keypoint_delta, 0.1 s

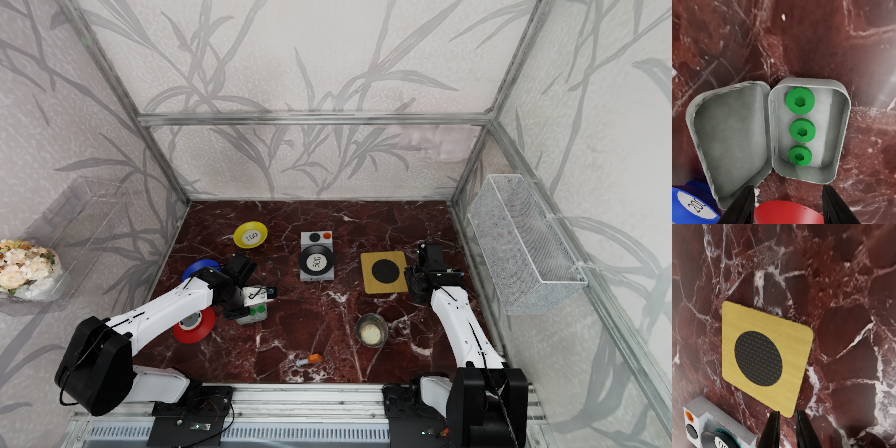R 226 784 402, 1 88 48, 21 47 -86, 13. L -297 835 353, -8 97 21, 22 23 -95, 43. Camera 905, -1 78 63, 100 1 0

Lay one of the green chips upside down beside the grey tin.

R500500500499498503501502496 L488499508510495466513516461
